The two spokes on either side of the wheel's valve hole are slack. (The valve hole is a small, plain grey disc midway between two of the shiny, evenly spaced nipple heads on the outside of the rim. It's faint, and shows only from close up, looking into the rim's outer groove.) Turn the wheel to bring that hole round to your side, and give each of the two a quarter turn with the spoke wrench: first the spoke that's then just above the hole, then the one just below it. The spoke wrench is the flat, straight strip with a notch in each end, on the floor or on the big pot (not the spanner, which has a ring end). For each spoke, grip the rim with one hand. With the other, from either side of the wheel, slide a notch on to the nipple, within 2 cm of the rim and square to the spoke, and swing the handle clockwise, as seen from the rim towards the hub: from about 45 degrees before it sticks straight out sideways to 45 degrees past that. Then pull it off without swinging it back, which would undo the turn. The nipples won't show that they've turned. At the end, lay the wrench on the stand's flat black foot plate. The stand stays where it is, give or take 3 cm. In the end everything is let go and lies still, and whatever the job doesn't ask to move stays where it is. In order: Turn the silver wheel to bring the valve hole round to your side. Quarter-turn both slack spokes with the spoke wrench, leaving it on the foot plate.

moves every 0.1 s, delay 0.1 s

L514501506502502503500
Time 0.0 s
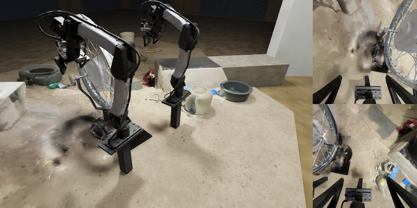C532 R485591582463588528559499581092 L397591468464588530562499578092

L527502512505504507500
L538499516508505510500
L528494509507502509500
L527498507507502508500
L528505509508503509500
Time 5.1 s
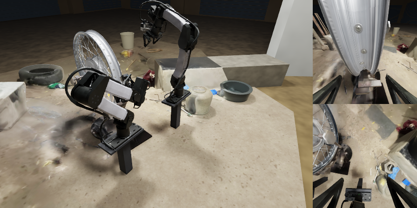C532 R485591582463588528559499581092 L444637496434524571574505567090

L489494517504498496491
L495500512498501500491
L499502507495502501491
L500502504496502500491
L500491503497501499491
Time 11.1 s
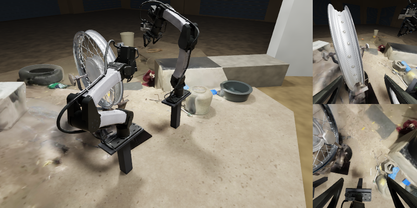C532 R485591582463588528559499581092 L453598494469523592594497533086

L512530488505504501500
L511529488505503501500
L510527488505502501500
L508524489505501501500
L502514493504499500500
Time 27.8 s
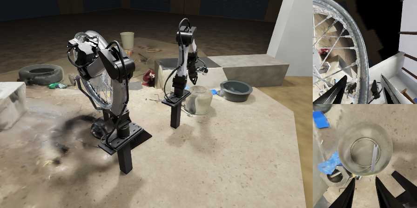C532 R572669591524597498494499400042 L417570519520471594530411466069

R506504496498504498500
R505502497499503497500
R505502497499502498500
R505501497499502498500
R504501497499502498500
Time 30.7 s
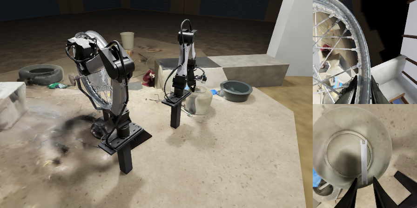C532 R570682585525597493484497401031 L414568523518477596524407473024

R498500502 L479490521491500491495
R499500502 L478491521490500490495
L478492522490501490495
L478494522490501489505
L477495523490501489500
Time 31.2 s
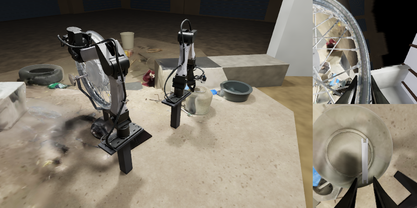C532 R569682585525597493485497401031 L405565533516490598510401488024

L485497515494501493500
L486498513495501494500
L488499512494501493500
L487499513493501492500
L491499509496501495500
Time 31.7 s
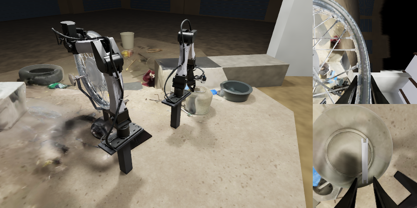C532 R569682585525597493485497401031 L398564540515499599499400499024

L492499507497501495500
L493500507497501495500
L493500507496501495500
L493500506497501496500
L493499506497501496500
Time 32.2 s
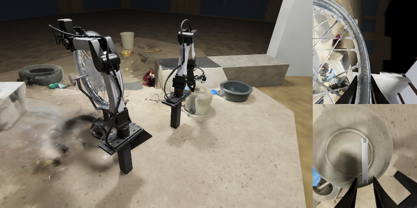C532 R569682585525597493485497401031 L395564544515504599494400505023

L494500506497501496500
L494499505497501496500
L496499503499500497500
L498499501
hold
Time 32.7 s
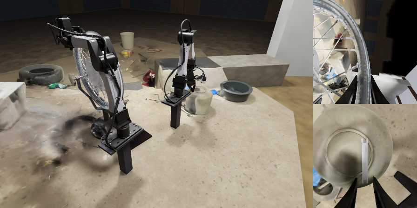C532 R569682585525597493485497401031 L393565546516507598491401509023

hold
R500501501
R499502501501499499500
R499503501
R499503498
R498503495
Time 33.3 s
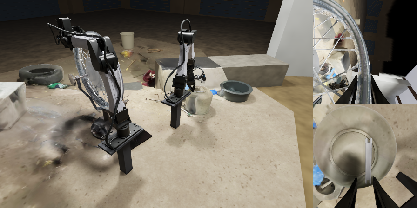C532 R570682587526596496486499401031 L393565546516507598490401509023

R498503494
R498503494
R498503494
R498503494
R498502494
R498502495
R498502495
R498502495
R498502495
R498502495
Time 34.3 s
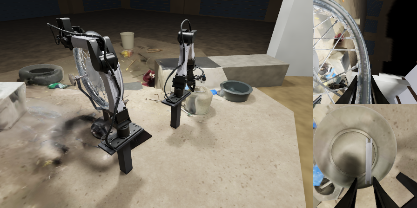C532 R570682587527596496486499401031 L393565546516507599490401509024

R498502495
R498502495
R498503494498500501490
R498503493499501501490
R498503493498501502495
R498503492
R498503493
R498503494
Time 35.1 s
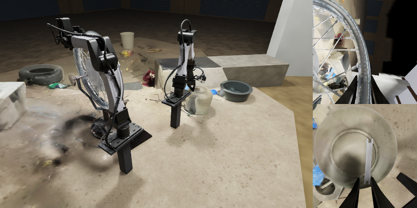C532 R570682587527596496486500401022 L393565546516507599490401509024

R498503494
R497503494
R497503495
R497503495
R497502495
R497502495
R497503495
R497503495
R497502495
R497503495499500501478
R497503495499500501478
R497503495499500502488
R497503495499500502488
R497503495499500502488
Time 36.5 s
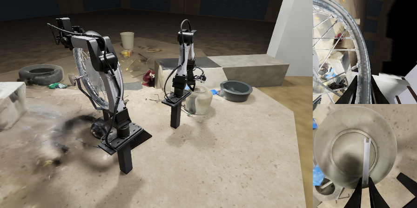C532 R570682587527596496486500401013 L393565546516507599490401509024

R497492495
R497481495
R498470498
R505460513506500498490
R509466522509500496490
R511474526510500496490
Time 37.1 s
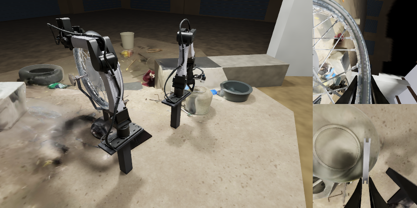C532 R566678579523597487486490401013 L393565546516507599490401509024

R510482523509500496490
R509483521508500497490
R509484521508500497490
R509484521508500497490
R507486517507500497490
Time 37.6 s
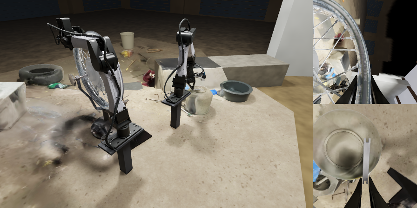C532 R567675582524597490486493401013 L393565546516507599490401509024

R504491510504500498490
R502496505
R501499502
hold
hold
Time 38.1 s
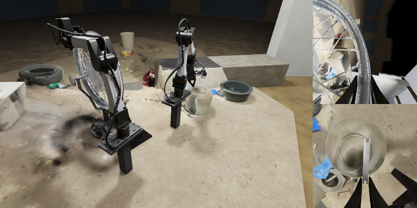C532 R569672586526597495486498401013 L393565546516507599490401509024

hold
R494493501499493497490
R487486503497485493490
R484480504496479490490
R483479503495476488490
R485481501494476488490
R486482500493476487490
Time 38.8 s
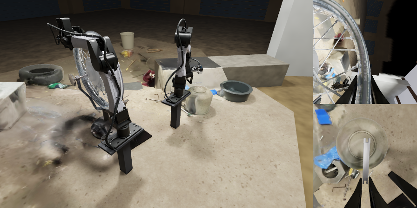C532 R563665588534594499505497400013 L393565546516507599490401509024

R486482499493475487490
R486481500494475486490
R487481501495475486490
R487482500494475486490
R487482499494475486490
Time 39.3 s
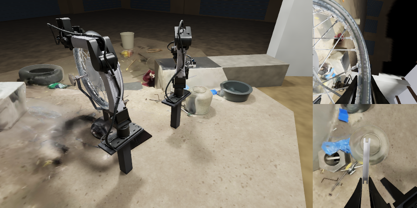C532 R554656590546588509539489408013 L393565546516507599489401509024

R487482500494475485490
R487481501495475485490
R486481501495476485490
R486480502496476485490
R485479504497476485490
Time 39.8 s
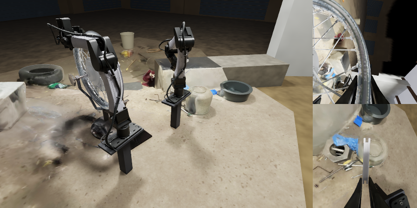C532 R547650590553582520562479424013 L393565546516507599489401509024

R484478506497475485490
R483477506497475485490
R483476506498475485490
R482476506499476485490
R481476505499476485490
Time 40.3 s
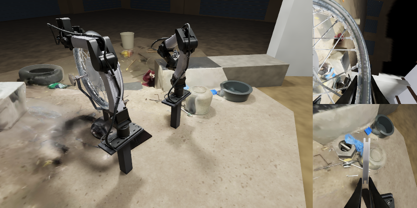C532 R537642591555574537580465451013 L393565546516507599489401509024

R481476505499476484490
R480476505499476484490
R479475504499476484490
R478475503499476484490
R478475503500476484490
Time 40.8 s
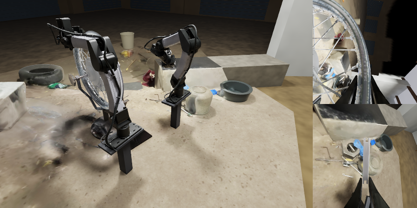C532 R529635592553568552585453476013 L393565546516507599489401509024

R477475502500476484490
R477474501500476484490
R476474500501476484490
R476475499501477484490
R475475498501477483490
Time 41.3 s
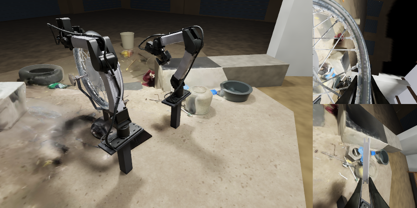C532 R517625591542560568578438506013 L393565546516507599489401509024

R475475498501477483490
R474474496502477483490
R474474495502477483490
R473474494503477483490
R473475493503477483490
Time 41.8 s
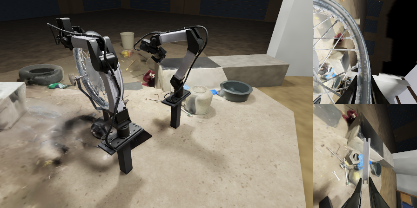C532 R506617588529554579561426528013 L393565546516507599489401509024

R474475492503477482490
R474475491503478482490
R473474489504478482490
R472475488504478482490
R472476487504478481490
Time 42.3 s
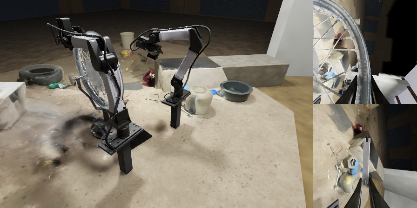C532 R496608584514549586539417541013 L393565546516507599489401509024

R472478487504478481490
R471479486504478480490
R471479484505478480490
R471480483505478479490
R471480482505478480490
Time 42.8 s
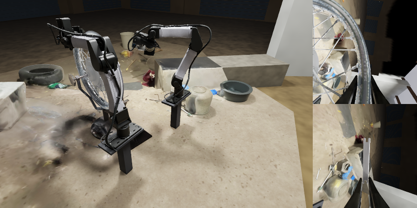C532 R484598576494545589507411545013 L393565546516507599489401509024

R472480481506478480490
R471481480506478480490
R472482479507478479490
R472483478507478479490
R472483476507478479490
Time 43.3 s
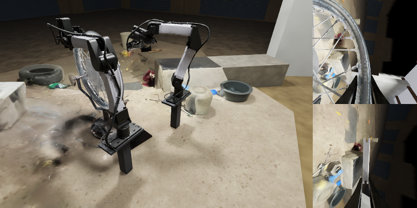C532 R473590568476543587477411538013 L393565546516507599489401509024

R472483475507478480490
R471485474507478480490
R471487473507477480490
R471488472507477480490
R471489471507476480490
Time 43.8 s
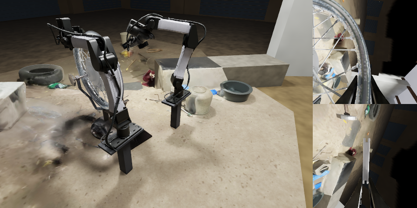C532 R464582559463543582454415523013 L393565546516507599489401509024

R471489470507476480490
R471490469507476480490
R471491468508475481490
R470492467508475481490
R471493466508474482490
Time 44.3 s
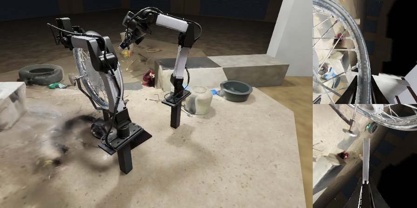C532 R454573547447546571434425499013 L393565546516507599489401509024

R470493466509474483490
R471494466509474483490
R471494466509474484490
R477500473508480487490
R484510477506487490490
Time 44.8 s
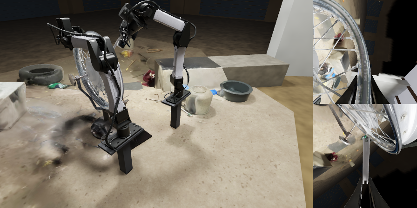C532 R445568538436548560428435475013 L393565546516507599489401509024

R488516478504492493490
R489518478502495495490
R489519481502497496490
R490520484502498496490
R491519488502500497490
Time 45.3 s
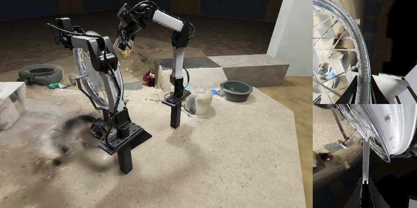C532 R443569531433550555428440467013 L393565546516507599489401509024

R491518489502500497490
R491517489501501497490
R491518489501501497490
R491518488
R493517490
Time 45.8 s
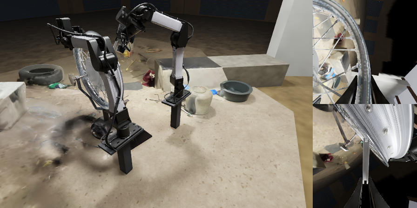C532 R442572528433551554427440467013 L393565546516507599489401509024

R494515492502500498490
R495514494503500497490
R495513495502500497490
R495511495502500498490
R495511495502500498490
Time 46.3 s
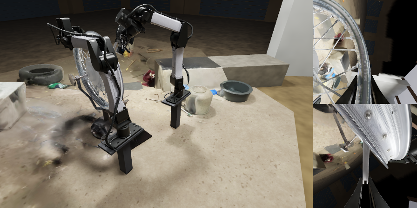C532 R441573527433551554427440467013 L393565546516507599489401509024

R495511496502500498490
R496510496
R496507497
R498504498
R499502499
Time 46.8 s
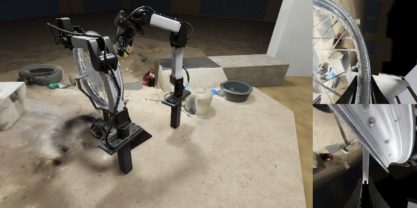C532 R440575526434551555426442465012 L393565546516507599489401509024

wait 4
R499500499
R498501498
R497501497
R496502496
R496502496
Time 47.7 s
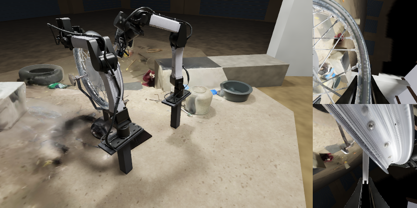C532 R440576526434551555426442465012 L393565546516507599489401509024

R496501497
R497499498
R497498498
R498498498
R498498499
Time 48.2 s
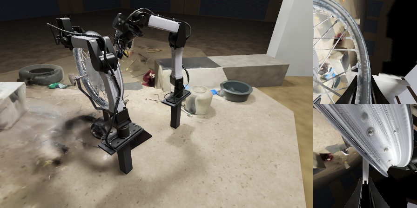C532 R439578524435551555426443465012 L393565546516507599489401509024

R499497499
R499496500
R499497500
R499497500
R499496500
R499496500
R500497500
hold
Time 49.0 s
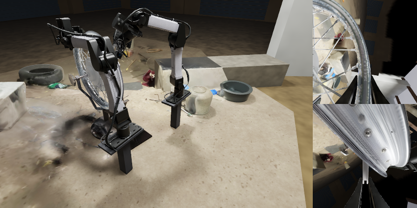C532 R438577524434551555426442465012 L393565546516507599489401509024

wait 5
R502497502
R504494503
R505492503
R505492504
R502496502
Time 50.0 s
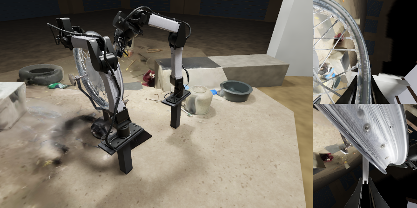C532 R439575525434551555426442465012 L393565546516507599489401509024

R501499500
R500502500
R500502499
R499503498
R499504498
R499504498
R499505498
